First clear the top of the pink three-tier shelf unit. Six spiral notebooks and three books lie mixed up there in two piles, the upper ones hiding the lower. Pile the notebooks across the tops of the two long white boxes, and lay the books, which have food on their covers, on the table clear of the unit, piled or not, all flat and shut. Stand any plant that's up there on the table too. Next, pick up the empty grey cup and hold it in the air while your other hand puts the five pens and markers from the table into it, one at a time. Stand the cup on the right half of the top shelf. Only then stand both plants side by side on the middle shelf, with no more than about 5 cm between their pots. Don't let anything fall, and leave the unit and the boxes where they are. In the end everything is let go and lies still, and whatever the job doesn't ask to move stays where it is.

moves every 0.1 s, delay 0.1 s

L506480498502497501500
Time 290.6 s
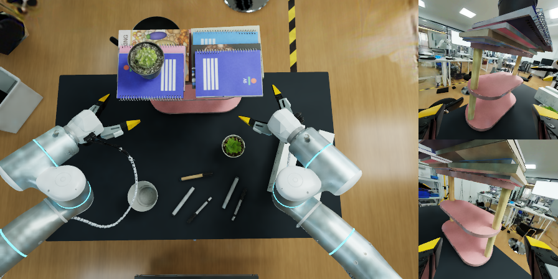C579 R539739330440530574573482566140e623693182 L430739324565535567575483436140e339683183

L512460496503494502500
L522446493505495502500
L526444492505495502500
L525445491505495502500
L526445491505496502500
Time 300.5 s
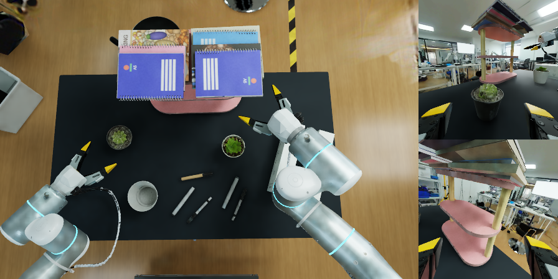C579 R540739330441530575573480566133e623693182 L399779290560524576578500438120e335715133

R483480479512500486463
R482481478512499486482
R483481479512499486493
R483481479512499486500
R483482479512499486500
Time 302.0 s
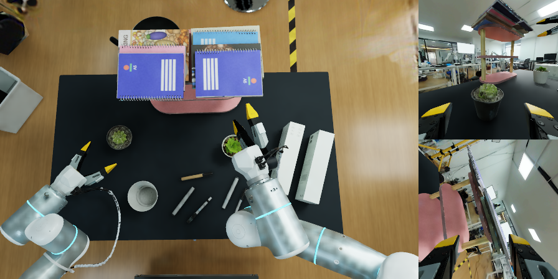C579 R524707311462511592526406522090e612679200 L399779290560524576578500438120e335715133

R491485525513500485500
R494485527512501485500
R495484527512501485500
R495490516508500491500
R499498507503500497500
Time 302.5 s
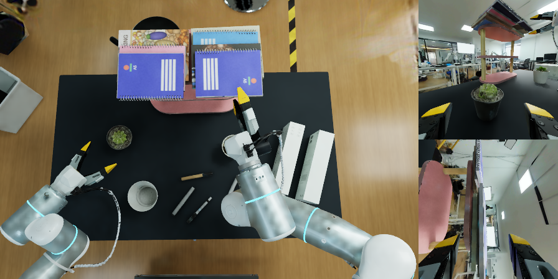C579 R520699322464501593501400501090e604677209 L399779290560524576578500438120e335715133

hold
hold
hold
hold
R499500500500500500460
R500500500500500500460
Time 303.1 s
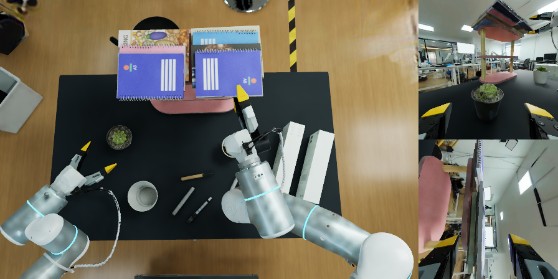C579 R520699323464500593500400500083e603677210 L399779290560524576578500438120e335715133

R500500500500500500460
R501500500500500500460
R501500500500500500460
R501500500500500500471
R512483490499502500489
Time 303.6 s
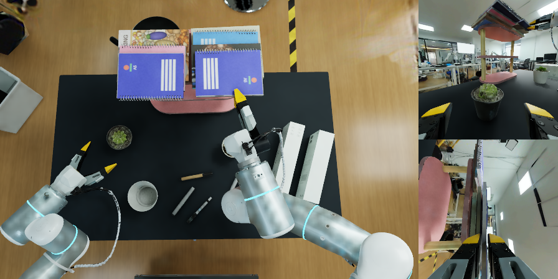C579 R520699323464500593500400500011e604676209 L399779290560524576578500438120e335715133

R523467481498504501490
R531458471498504501490
R533461467498504501490
R538463465497505501490
R537463465498505501490
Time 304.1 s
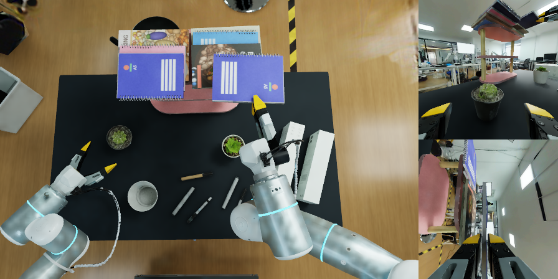C579 R534686313470504595500400504011e610661198 L399779290560524576578500438120e335715133

R522475478
R508490491
R499498499
R499498499
R499498499
R498498499
hold
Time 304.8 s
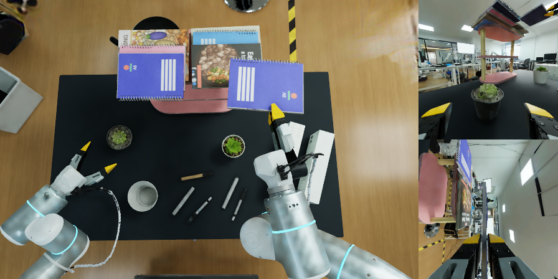C579 R541679306474505596501400506011e615653187 L399779290560524576578500438120e335715133

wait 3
R512504500500501501490e506506494
R542516497501506501490e518521481
R584540490501513501490e531542464
R610572478499517501490e538562449
R614607461495518502490e536578437
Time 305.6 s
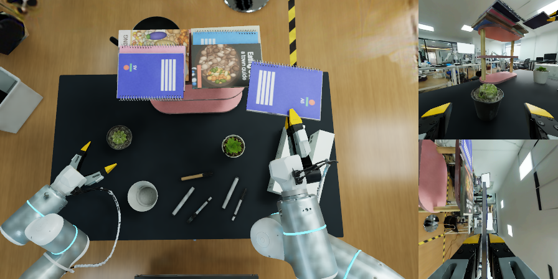C579 R560687303482502598503400503011e621664179 L399779290560524576578500438120e335715133

R572578471495512501490e520551458
R555593459492510500490e513554457
R538615441491508501490e508571449
R532600452490507502490e505553459
R513589451490504501490e499544463
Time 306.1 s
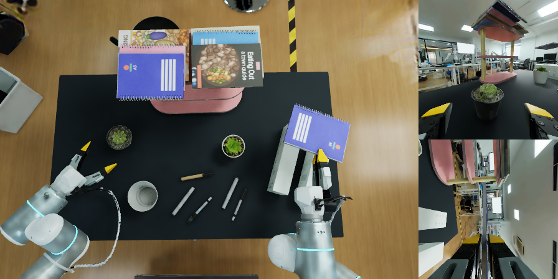C579 R591735282501513599507401513011e630696155 L399779290560524576578500438120e335715133

R497582449492501501490e495546465
R495581451491501502490e494540468
R500536477495501501490e497516486
R501508495
hold
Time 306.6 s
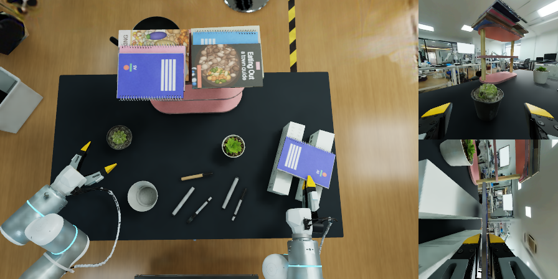C579 R590763265502523597509403523011e629711143 L399779290560524576578500438120e335715133

hold
hold
R500501503493500499540
R501501506486499497540
R492496508484497499540
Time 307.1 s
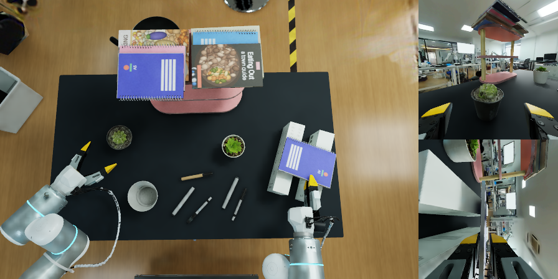C579 R593764265504530595507405530029e630706146 L399779290560524576578500438120e335715133

R490496508483496499540
R490497508482496498537
R491496509483497497523
R491497500489497498508
R491497491494497500500
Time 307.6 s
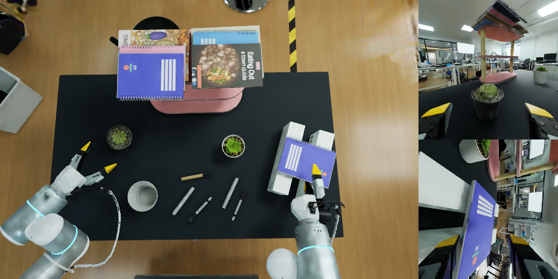C579 R592763269503556583503417556088e629676164 L399779290560524576578500438120e335715133

R497500484496499500500
R501500484496500500500
R500501487497500500500
R500481484
R500463479
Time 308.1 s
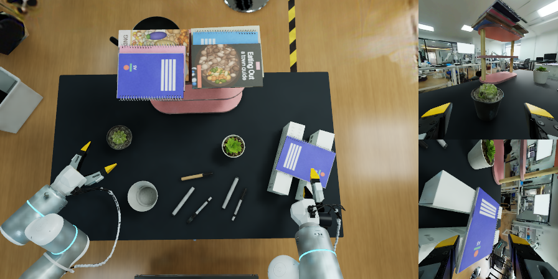C579 R590761263502561579501421561089e628667163 L399779290560524576578500438120e335715133

R500471485
R499489494
hold
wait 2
R497499506e498499508
R488492523503497499500e495499522
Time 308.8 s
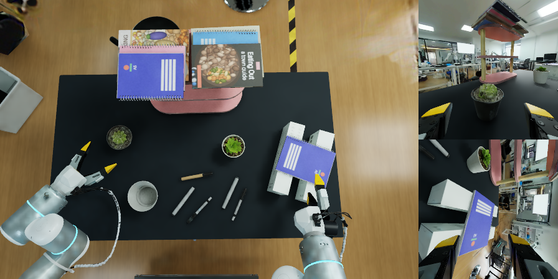C579 R590752258502561579501421561089e626657159 L399779290560524576578500438120e335715133

R472482547508492497500e490501541
R456473568512488496500e483503558
R436466582514486496500e474504572
R413458589517484497500e464507582
R388453588518481500500e453510586
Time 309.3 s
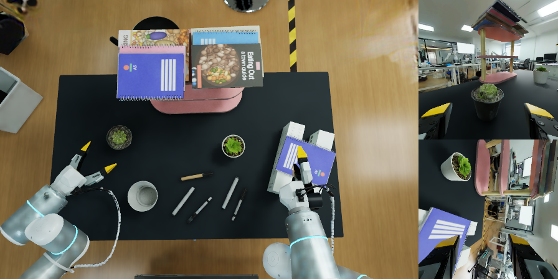C579 R570740286491547588489412546089e618658181 L399779290560524576578500438120e335715133

R371450579519480503500e443511583
R361448565519481505500e435514578
R411468536511488503500e457510547
R408469525510489505500e455510541
R395463522511488508500e443512544
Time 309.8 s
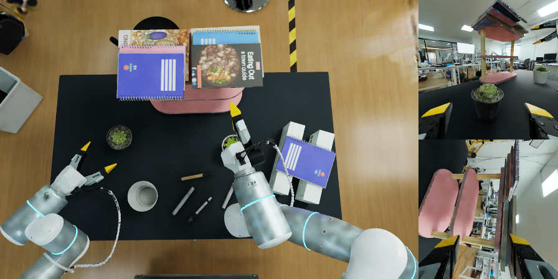C579 R517719316465522591486403518089e593663215 L399779290560524576578500438120e335715133

R368456516512484511500e431516547
R389463506510487509500e439515536
R419473500507491507500e452512524
R450483498504495505500e470507514
R480493499502498502500e487503506
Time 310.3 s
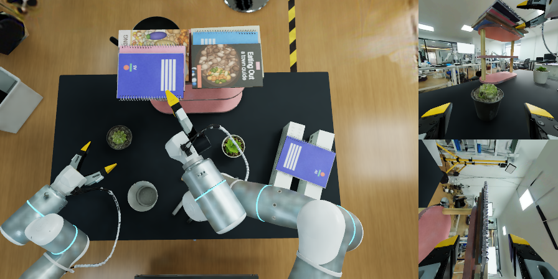C579 R469703321446501584499400501089e570669231 L399779290560524576578500438120e335715133

R496499501
R501501502
hold
hold
hold
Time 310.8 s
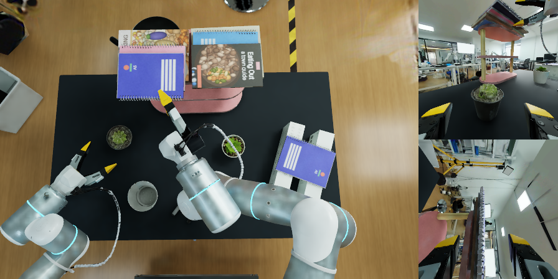C579 R466701321445500583500400500089e567669232 L399779290560524576578500438120e335715133

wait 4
R500500500500500500460
R500499500500500500460
R500499500500500500460
R500499500500500500460
R500499500500500500460
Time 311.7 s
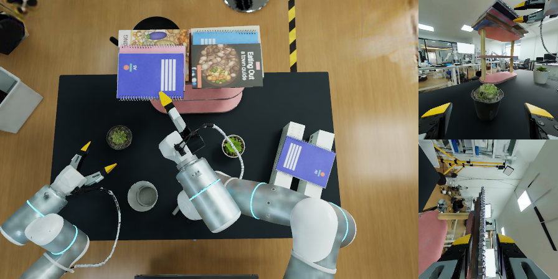C579 R466702321445500583500400500037e567669232 L399779290560524576578500438120e335715133

R500499500500500500471
R513484494499502500490
R525468489498503500491
R535462483498503502491
R541465481498503502491
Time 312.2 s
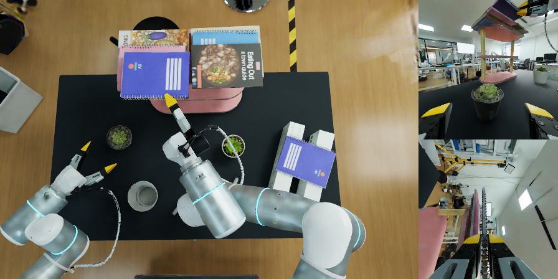C579 R472695318447502585499400501010e573666229 L399779290560524576578500438120e335715133

R544468480497504502491
R544467480497505502491
R542466479498504502491
R542466479498504501491
R544467480498504501491
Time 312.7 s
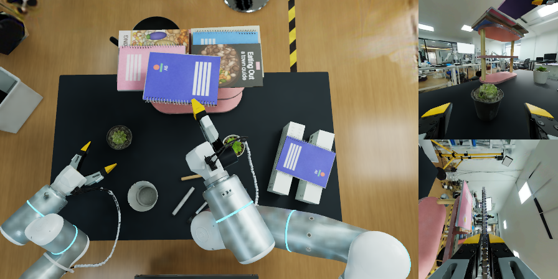C579 R493680309453505588501400506010e590654215 L399779290560524576578500438120e335715133

R543466479498504501491
R545467479498505501491
R544465479499505501491
R527477487
R511489495
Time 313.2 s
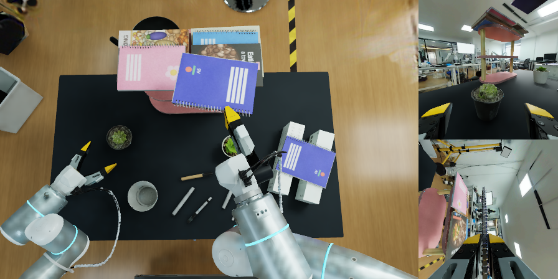C579 R513666300459508591503401510010e603641195 L399779290560524576578500438120e335715133

hold
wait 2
R505501501e502501497
R519504506500503502491e506504495
R541508512502508503491e511509492
R561515515503511504491e515515490
